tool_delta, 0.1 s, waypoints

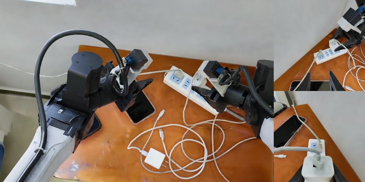R 166 757 249, -68 53 51, 56 -7 82, 41. L 17 666 232, 75 48 46, 54 -4 -84, 30. Camera 846, 0 96 28, 100 0 0

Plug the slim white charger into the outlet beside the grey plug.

R513493505504519505459 L498521539484506509499
